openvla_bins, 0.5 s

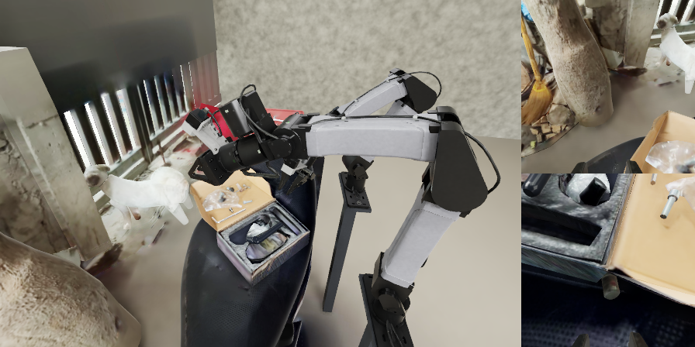R 76 48 894, -55 84 2, -78 -52 34, 28. L -140 -8 635, -79 23 57, 40 -50 77, 27. Camera 625, 0 -83 -56

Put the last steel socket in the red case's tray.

126 133 129 127 128 127 78 128 128 128 128 128 128 78
